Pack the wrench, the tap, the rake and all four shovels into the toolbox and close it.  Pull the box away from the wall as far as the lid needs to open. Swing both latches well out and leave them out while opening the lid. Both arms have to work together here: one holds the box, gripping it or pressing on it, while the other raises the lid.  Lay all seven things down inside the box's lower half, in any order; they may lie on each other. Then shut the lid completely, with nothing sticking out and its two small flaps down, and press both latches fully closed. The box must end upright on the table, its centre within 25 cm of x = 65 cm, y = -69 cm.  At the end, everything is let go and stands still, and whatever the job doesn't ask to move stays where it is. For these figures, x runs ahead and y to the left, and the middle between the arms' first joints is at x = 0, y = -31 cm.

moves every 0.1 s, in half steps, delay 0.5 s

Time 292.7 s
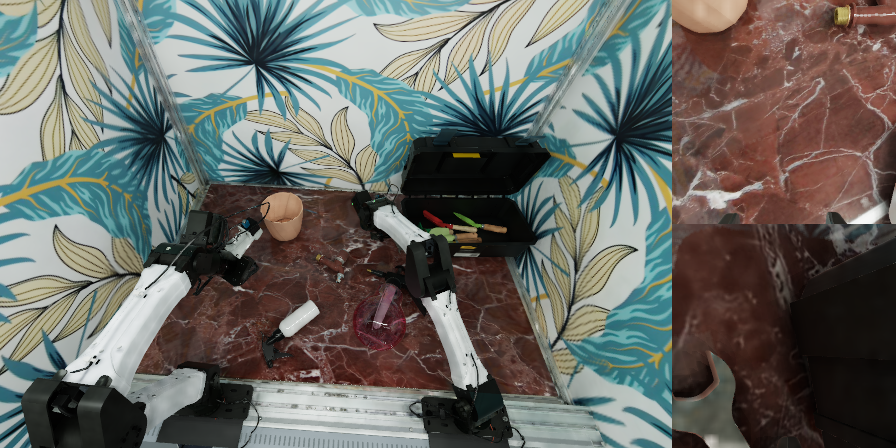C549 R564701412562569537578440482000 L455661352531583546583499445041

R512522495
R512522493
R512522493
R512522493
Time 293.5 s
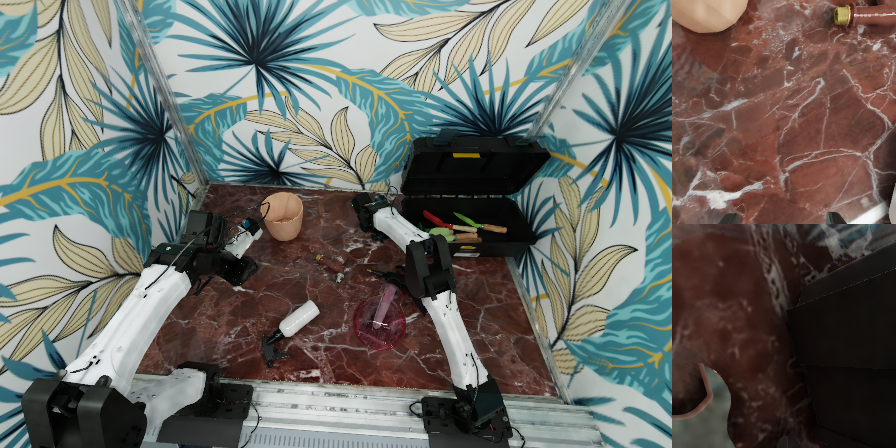C549 R566701413564566539576438480000 L455661352531583546583499445041

R507520492492502504500
R508518494494502504500
R508518494494502504500
R506518494494502504500
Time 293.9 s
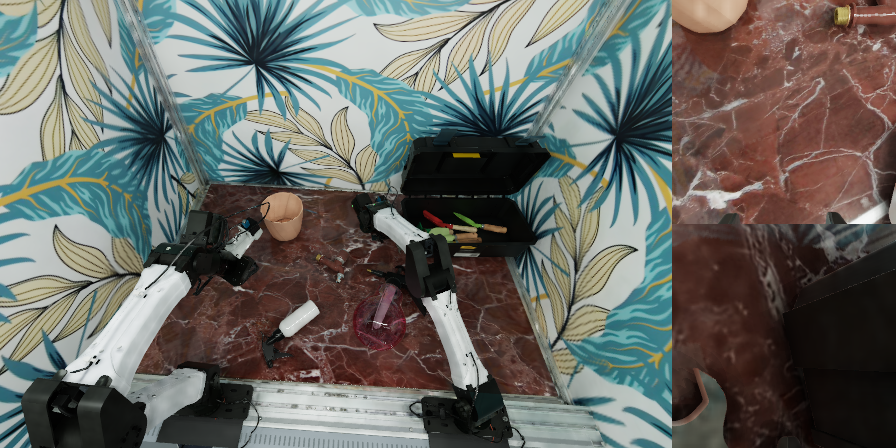C549 R566701413564565539576438479000 L455661352531583546583499445041

R506518494494502504500
R506518494494502504500
R508518494494502504500
R506518494494502504500
R506518494494502504500
R506518494494502504500
R506518494494502504500
R504516494484488499500
R502514494474476496500
R500514494465466492500
R498512494459462491500
R496512494457460489500
R494512494457460487500
R492512493464466494500
R489512491470472498500
R485512489476486507500
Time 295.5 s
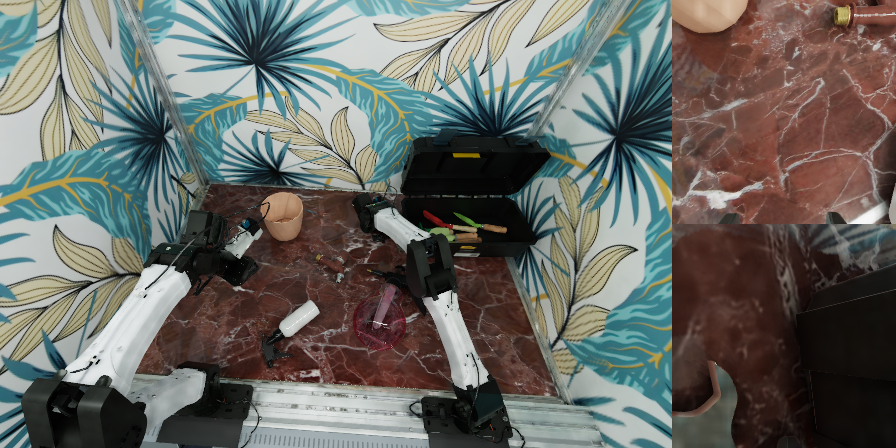C549 R566701413563567540574433495000 L455661352531583546583499445041

R481512487481496517500
R473512484482498527500
R465512480486496529500
R459514479486492535500
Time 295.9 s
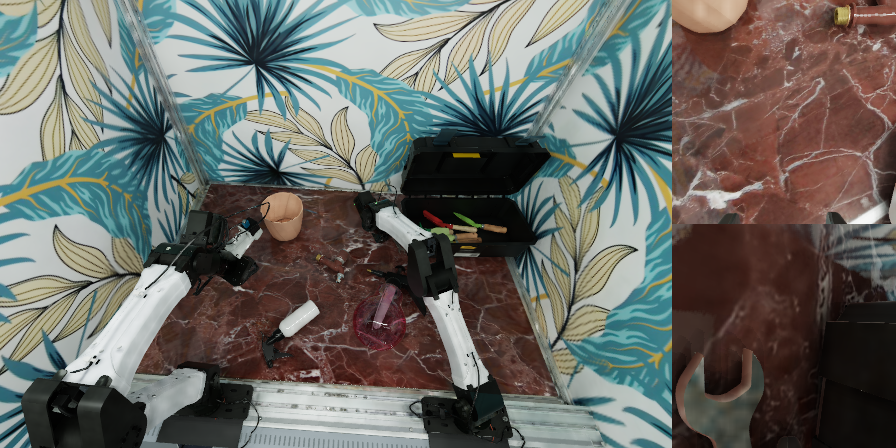C549 R565701413560569540570430517000 L455661352531583546583499445041

R448514475483490541500
R436514470481488549500
R426516467479488553500
R413516461480488557500
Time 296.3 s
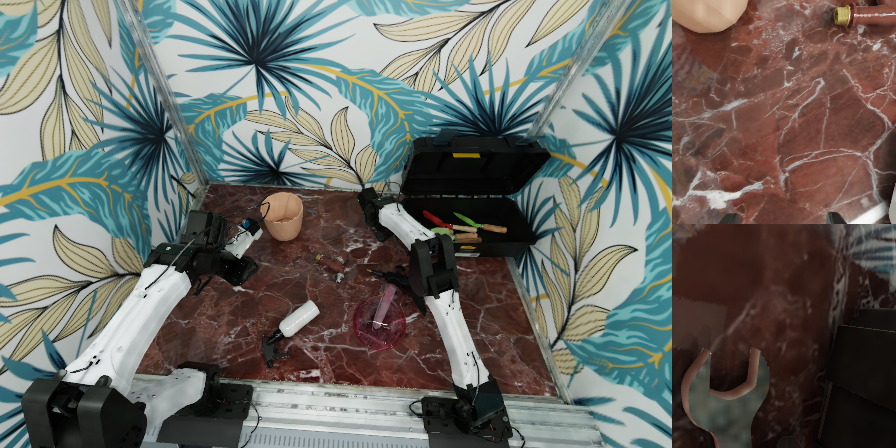C549 R565701413554576536575437521000 L455661352531583546583499445041

R409516462482488559500
R409516462484490557500
R409518462486490557500
R422516467489492547500
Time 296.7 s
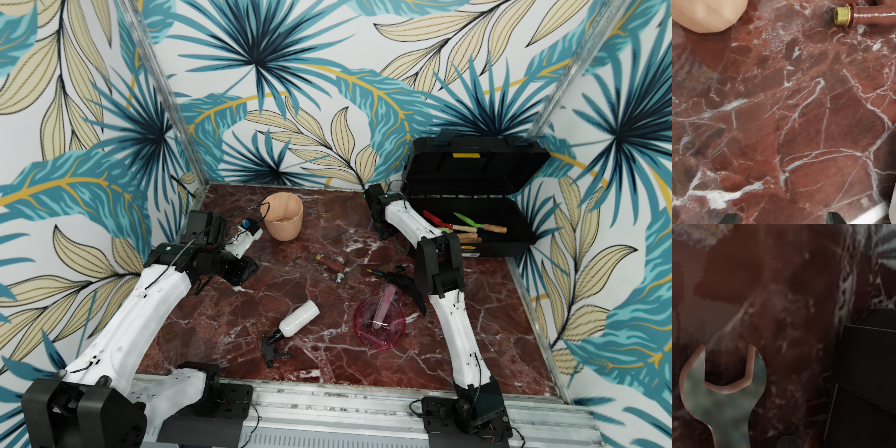C549 R564701413541585534584451523000 L455661352531583546583499445041

R432516468490492539500
R444488473490492529500
R452460475489492521500
R453428453493502522536
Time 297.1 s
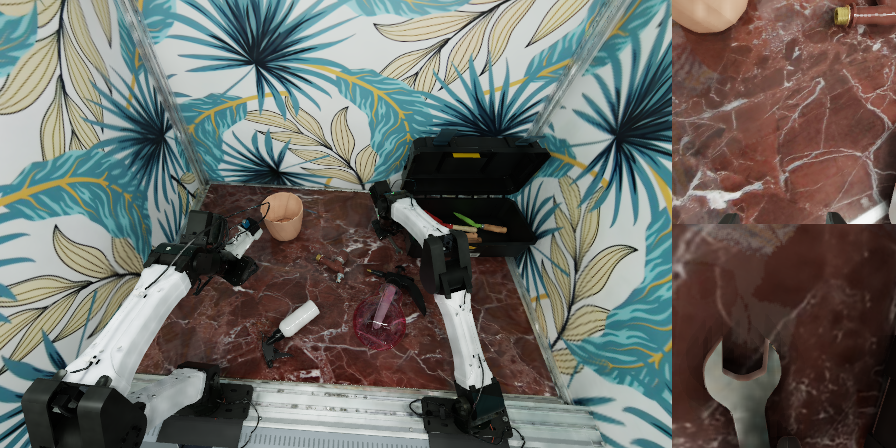C549 R557702410520593531592471526000 L455661352531583546583499445041

R460396440499514520536
R464376430507522522524
R458354433513526523500
R466376462519520517500
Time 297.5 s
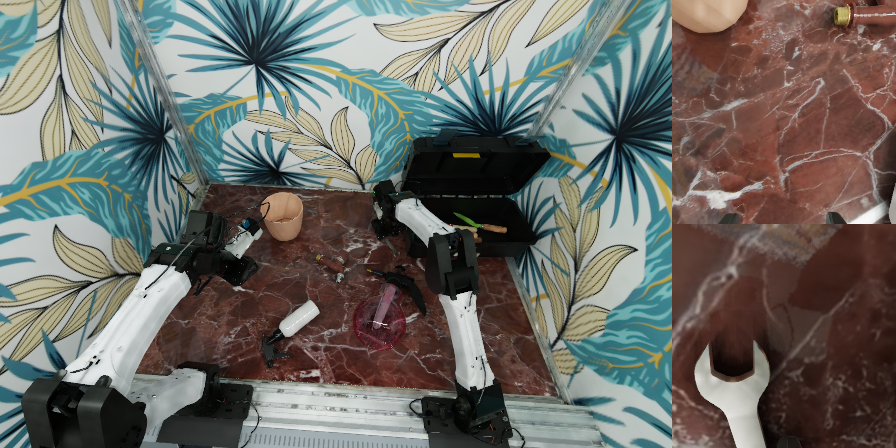C549 R554702408507596528595485527000 L455661352531583546583499445041

R475410490517514511500
R484446501512506503500
R488466503510502499500
R488466503510500499500
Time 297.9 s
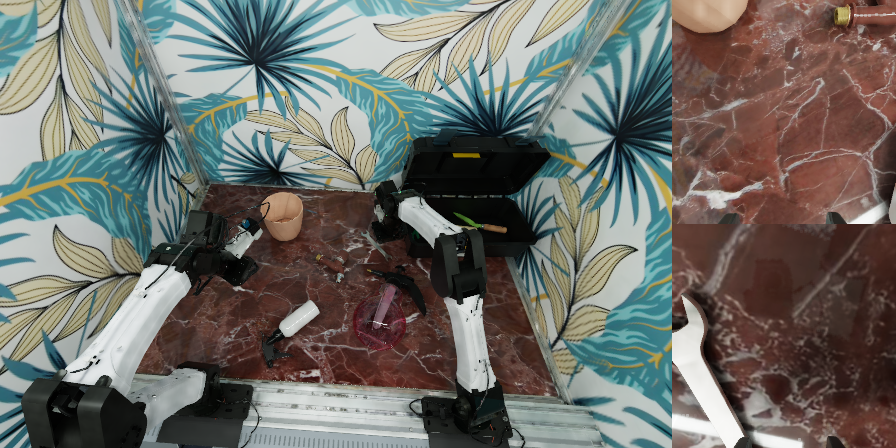C549 R550693396500598522598496519036 L455661352531583546583499445041

R488466505510500499500
R490466505510500499500
R494466506510500499500
R498468506510500499500
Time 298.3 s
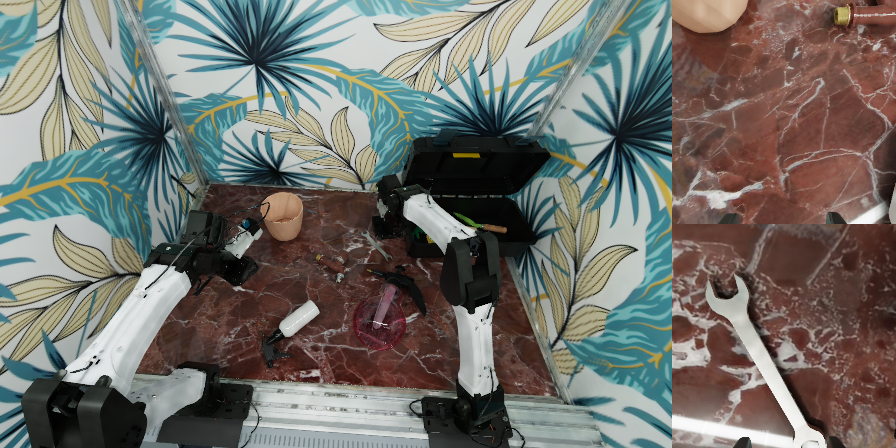C549 R548686395497597525599500513036 L455661352531583546583499445041

R502476508508500500500
R502488506
R502500506
R500506504
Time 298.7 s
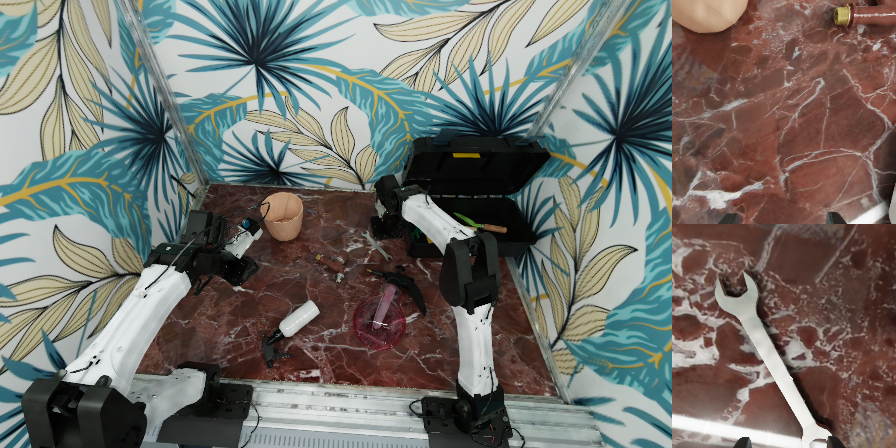C549 R547685394496597526599500514036 L455661352531583546583499445041

R500504504
R500504504
R500504502
R500506502
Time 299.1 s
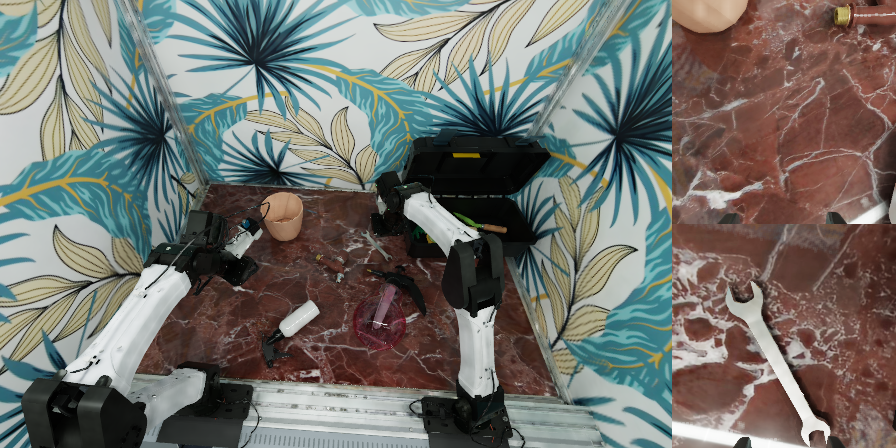C549 R547682394496596529599500513036 L455661352531583546583499445041

R500506500
R500506500
R500506500
R500506500
